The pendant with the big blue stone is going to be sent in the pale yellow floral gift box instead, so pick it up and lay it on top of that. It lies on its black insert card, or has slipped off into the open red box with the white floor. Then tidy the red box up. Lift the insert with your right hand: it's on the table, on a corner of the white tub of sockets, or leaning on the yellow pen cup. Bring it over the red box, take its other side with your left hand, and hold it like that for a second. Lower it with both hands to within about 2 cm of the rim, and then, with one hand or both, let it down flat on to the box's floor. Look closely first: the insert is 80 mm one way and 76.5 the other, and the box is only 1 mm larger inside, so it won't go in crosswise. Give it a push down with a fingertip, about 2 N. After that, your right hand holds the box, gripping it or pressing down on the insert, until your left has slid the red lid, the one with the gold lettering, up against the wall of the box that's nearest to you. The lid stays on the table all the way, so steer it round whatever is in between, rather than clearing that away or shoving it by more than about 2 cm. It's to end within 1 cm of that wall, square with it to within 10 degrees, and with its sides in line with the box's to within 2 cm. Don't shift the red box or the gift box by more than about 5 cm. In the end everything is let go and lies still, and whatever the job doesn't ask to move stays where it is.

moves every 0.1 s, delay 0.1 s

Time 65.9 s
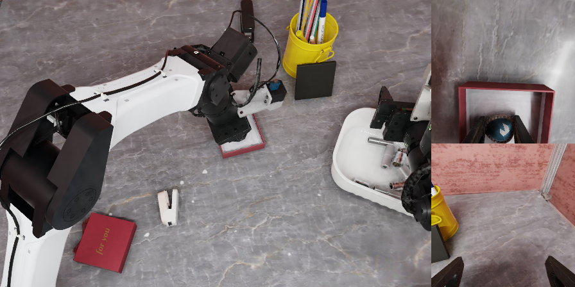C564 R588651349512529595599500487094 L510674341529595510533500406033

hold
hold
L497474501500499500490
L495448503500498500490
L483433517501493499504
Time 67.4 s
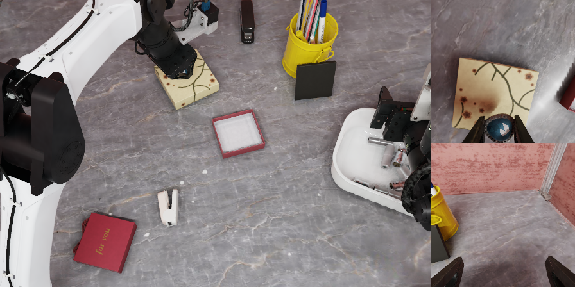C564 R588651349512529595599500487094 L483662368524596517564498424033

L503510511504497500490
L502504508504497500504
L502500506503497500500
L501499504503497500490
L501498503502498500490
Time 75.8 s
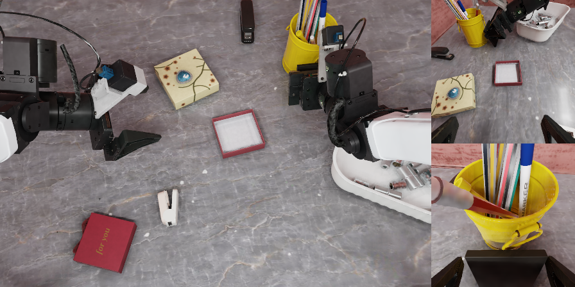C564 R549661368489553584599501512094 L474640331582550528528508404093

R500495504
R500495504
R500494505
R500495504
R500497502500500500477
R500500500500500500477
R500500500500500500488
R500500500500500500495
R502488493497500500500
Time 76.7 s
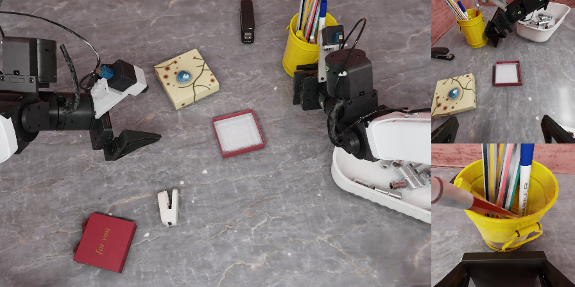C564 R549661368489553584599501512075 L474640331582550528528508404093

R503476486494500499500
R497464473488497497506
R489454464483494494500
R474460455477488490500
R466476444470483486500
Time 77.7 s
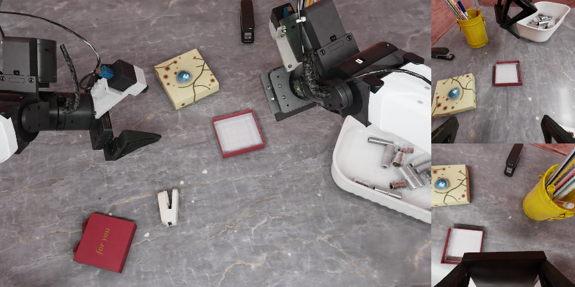C564 R530642346485583554591491540075 L474640331582550528528508404093

R485543427459481478500
R486539428460481479500
R486533429461481480500
R490535438467484483500
R494539445472487486500
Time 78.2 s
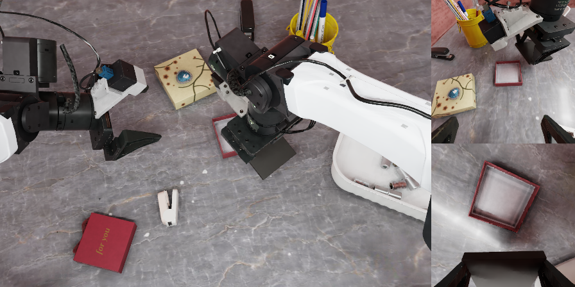C564 R519657328499599516578491562075 L474640331582550528528508404093

R502538457479492490500
R504534469485495493500
R506524477490497495500
R505518482492498497500
R504509486493498498500
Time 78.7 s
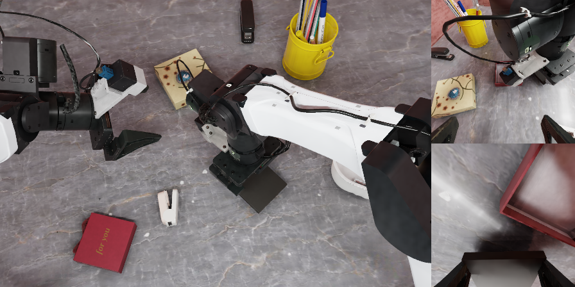C564 R515672316509600496570496571075 L474640331582550528528508404093

R504505487494498498500
R506502487494498497500
R507502487494498497500
R507502486493499496500
R507502486493498497500
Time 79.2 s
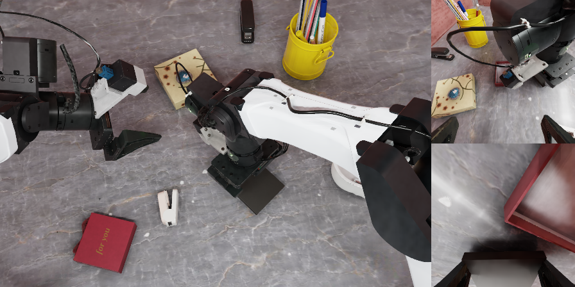C564 R515674316508600496570497571075 L474640331582550528528508404093

R508502486493499497500
R507500486494499497500
R508500486494499497500
R508500486494498496500
R508501486494499496500
R508500486494499496500
R508500486494499496500
R506500490496499497519
R503500495497499499519
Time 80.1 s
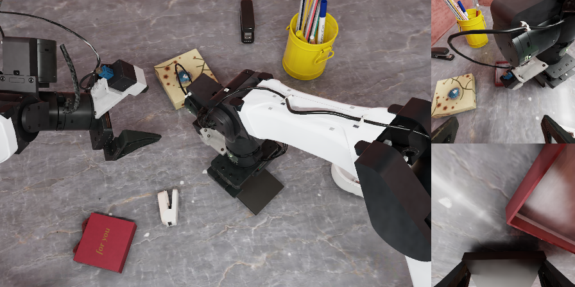C564 R514674316508600496570497571078 L474640331582550528528508404093

R507488491503499505512
R511475487508499510500
R514472484514500516500
R508473489519500521500
R501482495522499525500
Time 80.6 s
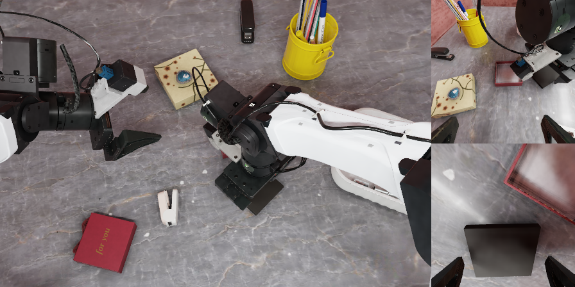C564 R519671312498600505570497571093 L474640331582550528528508404093

R496489499523499525500
R494491501524499526500
R491489503525499527500
R491486505526500529500
R490483506526500530500
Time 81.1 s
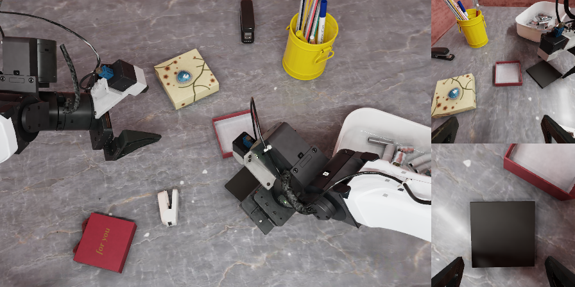C564 R523671308474593528570498571093 L474640331582550528528508404093

R490485506527500529500
R490487506527500529500
R489492507521499523500
R488493509516500518500
R490497508510500511500
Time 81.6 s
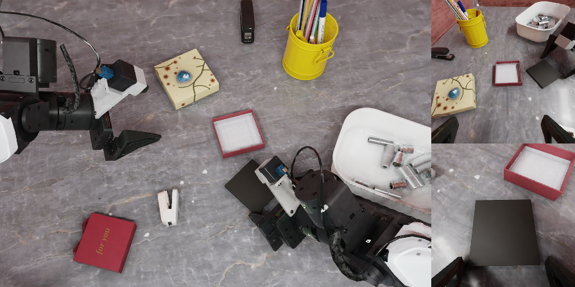C564 R524674306448569551571500571093 L474640331582550528528508404093

R495500504506500507500
R498501500503500504500
R500501499
R501501498
R502501498
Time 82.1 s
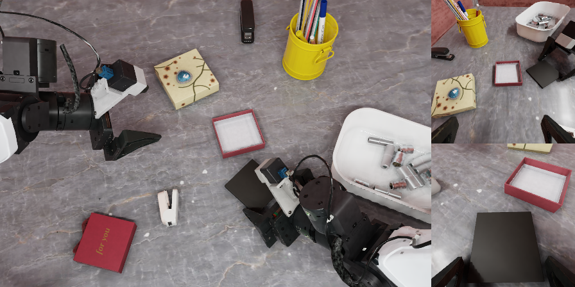C564 R522674308443560556571501571093 L474640331582550528528508404093

R502501498
R502501498
R502501498
R502501498
R502501498
R501501498
R501501498
R501501498
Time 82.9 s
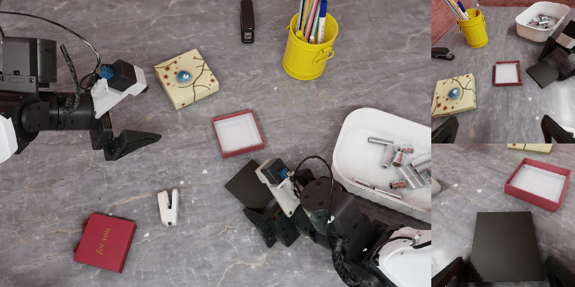C564 R522674308443560556571501571093 L474640331582550528528508404093

R501501498
R501501498500500499478
R501501498500500499477
R501501499500500499487
R501501499500500499495
R501501499500500499495
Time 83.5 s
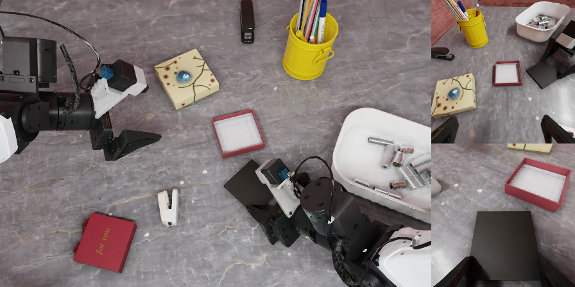C564 R522674308443560556571501571076 L474640331582550528528508404093

R501501499500500499495
R501475505500497499505
R500450512500494498500
R496437527501481496500
R493444535500468493500
R495477530496456486500
R493498519494448484500
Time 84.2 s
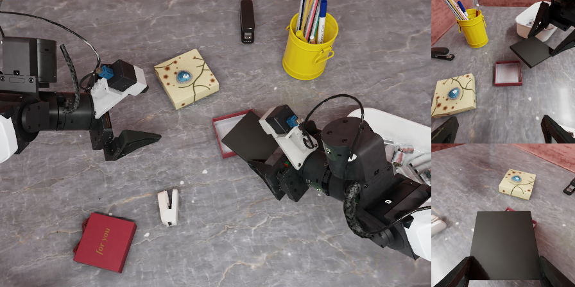C564 R522650324437555555563495578076 L474640331582550528528508404093

R489501513494443486500
R488494512496442489500
R489490513497442492500
R492491511496442493500
R497513498493455495500 L525500507
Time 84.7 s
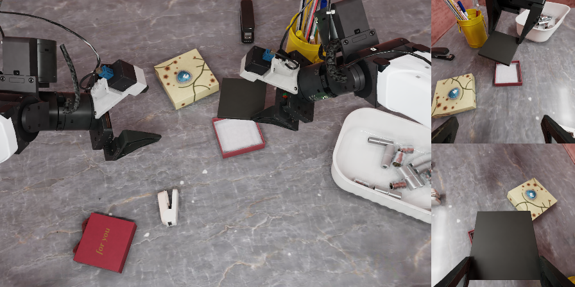C564 R518647343429568519513487598076 L474640331582550528528508404093

R501533484490468497500 L551499515
R505537472488480499500 L569502522
R502528480491488501500 L569505533500495500500
R500510489494493503500 L547515537501491499500
R499500492495496504500 L529524535502490499500
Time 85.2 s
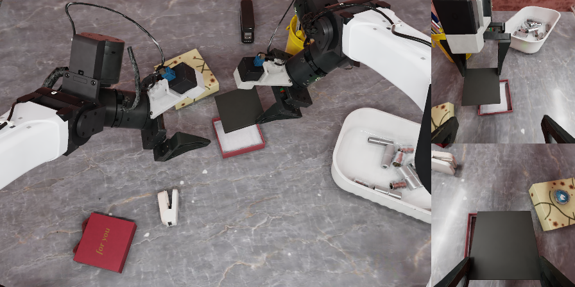C564 R516657347433574490474490596076 L497642331584551519519505402093

R499498492495497504500 L514525529503490499500
R499497493495498504500 L509522523503492500500
R499497493494498504500 L505514516503494500500
R499497493494499504500 L503507513503495500500
R499497493494499504500 L500505511502496500500
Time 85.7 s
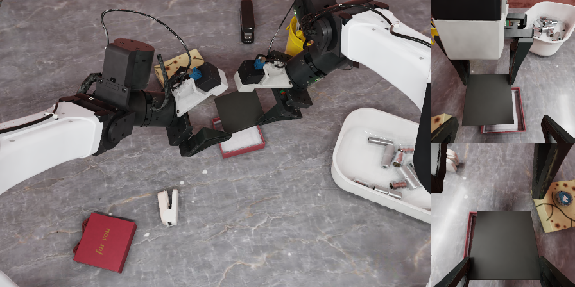C564 R516658347433574489472489595076 L503649337583550525525506403093

R499497493494499503500 L499506510501496500500
R499498493494499503500 L499507508500496501500
R499497493494499503500 L499507508500497501500
R499497493494499503500 L498508507500497501500
R499498493494499503500 L498508507500497501500
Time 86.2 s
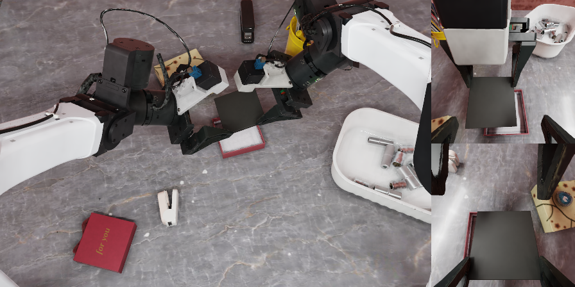C564 R516657347433574489472489595076 L503649338583549526526507404093

R499497493494499503500 L499508507500497501500
R499497493494499503500 L499508507500497501500
R499497493494499503500 L499508507500497501500
R499498493494499503500 L499508507500497501500
R499497493494499503500 L498508507500497501500
R500498494494499503500 L498507506500497501500
R500499495495499503500 L499505504
R500499495495500503500 L499503503
R500499495495500502500 L499502503
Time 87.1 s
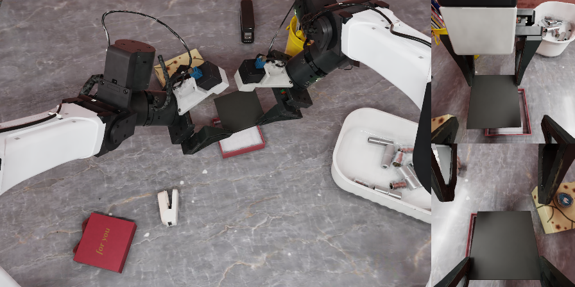C564 R516657346433573488471490595076 L503650339582550527527508404093

R499499494495500502500 L499502503
R500499495495500502500 L499502503
R500499495495500502500 L499502503
R500499495495499502500 L499502503
R499499494495499502500 L499502503
R499499495495500502500 L500502502
R500499494496500502500 L500501502
R500499494496500502500
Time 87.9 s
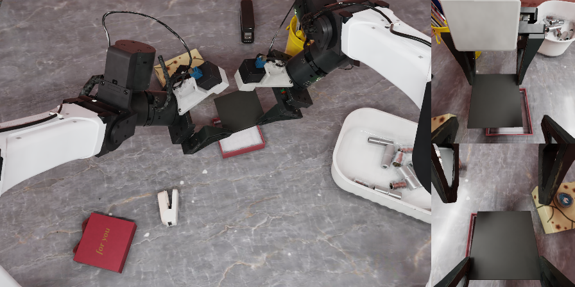C564 R516657346433573488471490595076 L503651339582550528528508404093

R499499494496500502500
R500499494496500502500
R500499495496500502500
R500499494496500502500
R500499495496500502500
R499499495496500502500
R500499494496500502500
R500499494496500502500
R500499494496500502500
R500499495496500502500
R500499494496500502500
R500500495496500502500
R500500495496500502500
R500500495496500501500
R500500495496500501500
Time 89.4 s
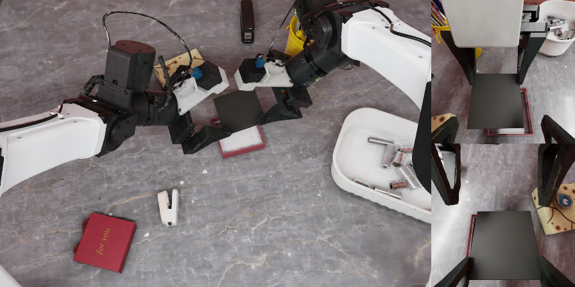C564 R516657346432572487471490595076 L503651339582550528528508404093

R501500495496500501500
R501500495496500501500
R501500495496500501500
R500500495496500501500
R501500495496500501500
R500501496497500501500
R500501497497500501500
R500501497497500501500
R500501497
R500501497
R500501497
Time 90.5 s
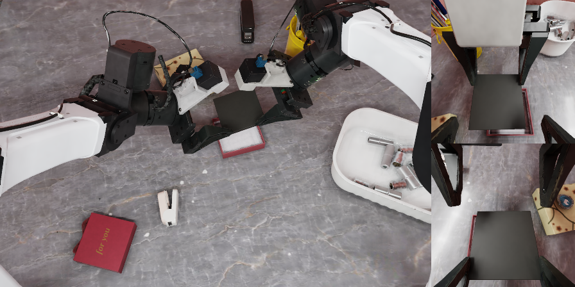C564 R516657346432572486471491595076 L503651340582550528528508404093

R501501497
R501501498
hold
hold
hold
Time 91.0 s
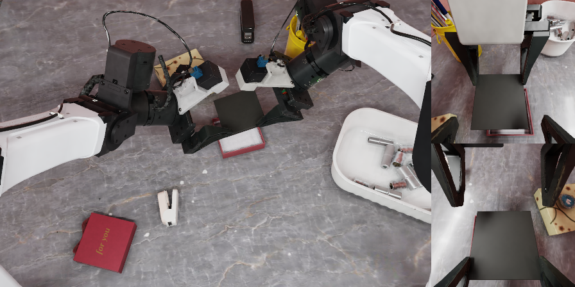C564 R516657345431571485472493596076 L503651340582550528528508404093

hold
L502508501500499501500
L503515503500499502500
L503519503
L503519502500499502500
L503513501
L502510500
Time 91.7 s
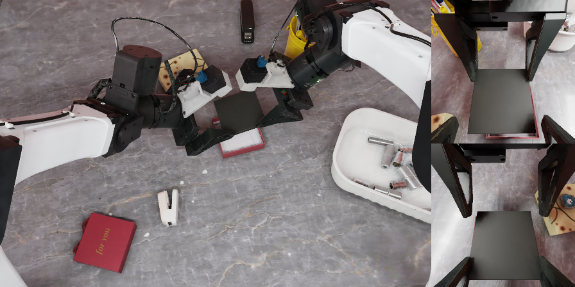C564 R516657345431571485472493596076 L504656341581552529529508405093

L501507498
L499506497
L499506496
L499507495
L499507495
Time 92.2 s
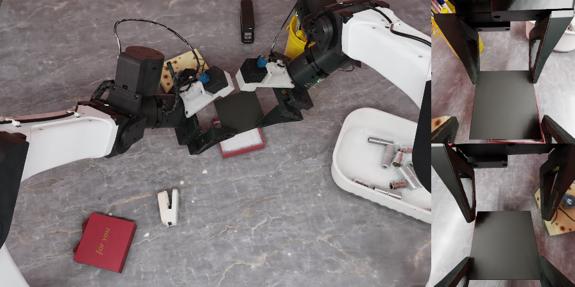C564 R516657345431571485472493596076 L504657342581551530530510405093

L499507495
L498507495
L498507495
L498507495
L498507494
L498507495
L498507495
L498507495
L499508495498501499500
L499509495498502498500
L500508495498502498500
L501504495498502498500
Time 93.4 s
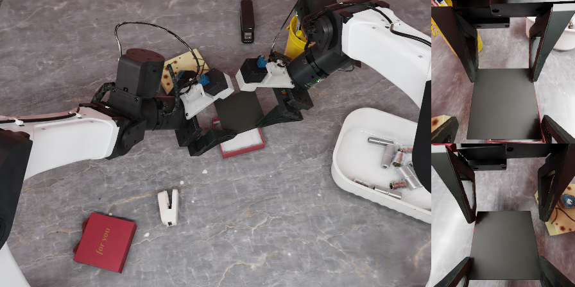C564 R516657345431571485472493596076 L504658342581551530530509405093

L501500495499502498500
L501500495499502498500
L501501495
L500501495
L500502495
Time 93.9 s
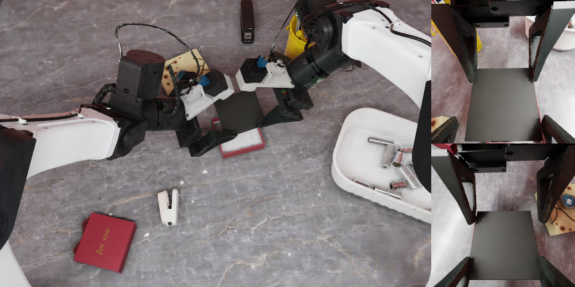C564 R516657345431571485472493596076 L505658342581550530529509405093

L500502495
L500502495
L500502495
L500502495
L500502495
L500502496
L500501497
hold
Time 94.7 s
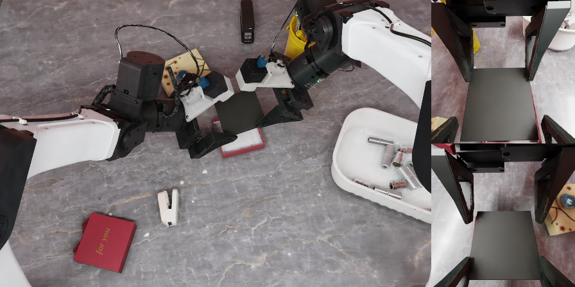C564 R516657345431571485472493596076 L505659341582550529528508404093

hold
hold
L499500500500500500478
L499500500500500500478
L499500500500500500488
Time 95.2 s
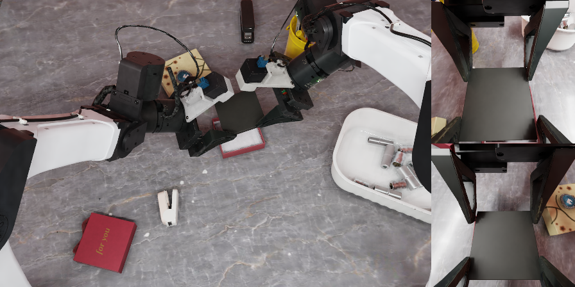C564 R516657345431571485471493596076 L505659341582550528528508404079

hold
hold
hold
L499500500500500500506
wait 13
R500504500500500499500 L500504499500500499500
R500507499501500498500 L500508499500500498500
R500510499501500497500 L500512498500501497500
R501513498500501496500 L502514498500501497500
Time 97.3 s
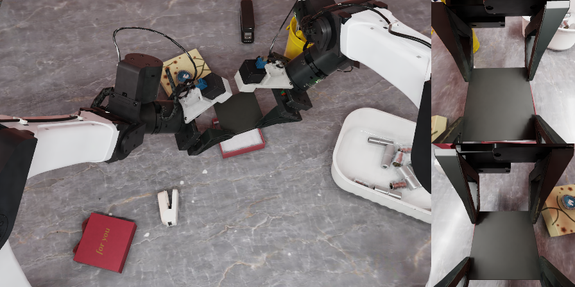C564 R516657345432571484471493595076 L504659341583548529529508404075

R502513498500501496500 L502515498500501497500
R502513497500501496500 L502514497500501497500
R502511497500501496500 L502512498500501497500
R502510497500501496500 L502511498
R502510498500501496500 L502511498500501497500
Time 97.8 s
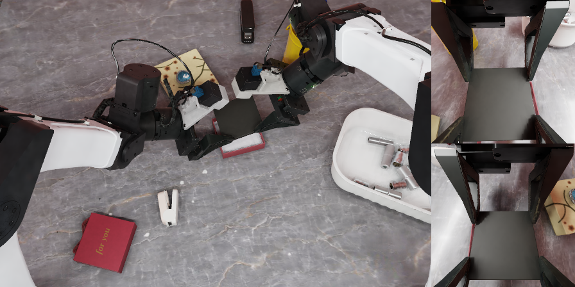C564 R516661344434574485471493595076 L504664340585545529528508404075

R502510497500501496500 L502511497
R502508497499501497500 L502509497
R502506497 L502506498
R502504498 L502505498
R502504498 L502504498
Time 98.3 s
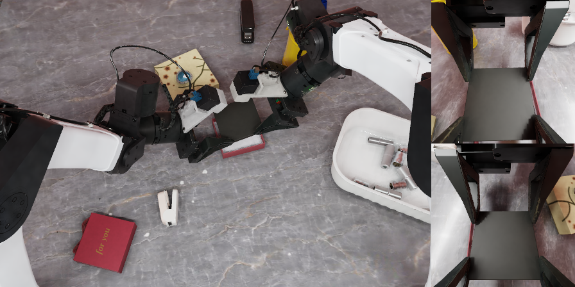C564 R516663344436575486471493595076 L504666340586543529528508404075

R502504498 L502504498
R502504498 L502504498
R502504498 L502504498
R502504498 L502504498
R502504498 L502504498
R502503499 L502503499
R501502499 L502502499
hold
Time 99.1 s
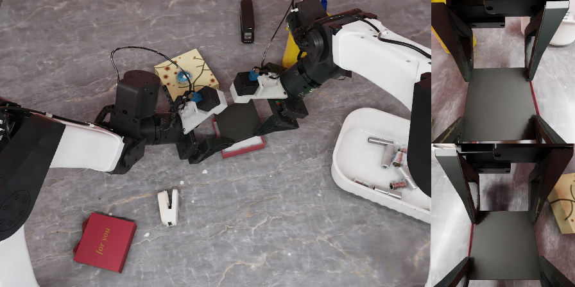C564 R516663344436575486472494596076 L504666340586542528528507404075

hold
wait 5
L500501501500500500518
L499501501500500500518
L499500501500500500511
L501497501
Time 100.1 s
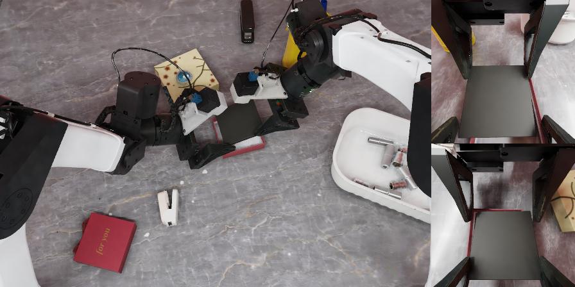C564 R516664344437576486472494596076 L504667340586543528528506404092

L501496501
R499498499 L501496501
L494485499
L488473497
L479453493
L471434494504500499500
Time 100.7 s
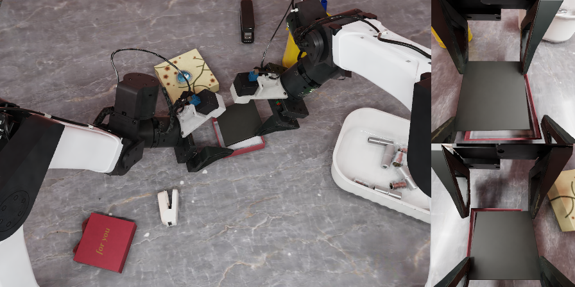C564 R516664344437577487472494596076 L503667338586545526528503404092

L464436483501494502500
L459450468496488505500
R499495500502499501500 L456478453489481508500
R499492500505498501500 L454496451485475511500
R499489501507498501500 L453506453483470512500
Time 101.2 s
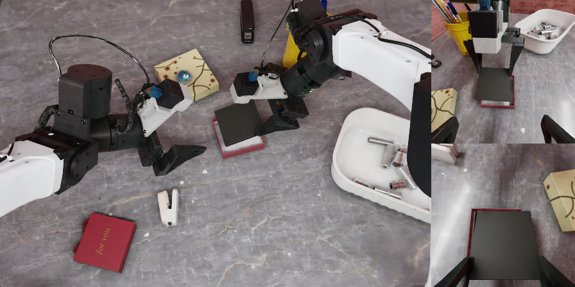C564 R516664344437577487472494596076 L489647327581547535537504407092

R499485502509498501500 L453507455482467513500
R499479505512497502500 L452507454482466513500
R499476506513497502500 L450508453482465513500
R499482506511498501500 L447512452481464514500
R500489505507500500500 L445515449480463515500
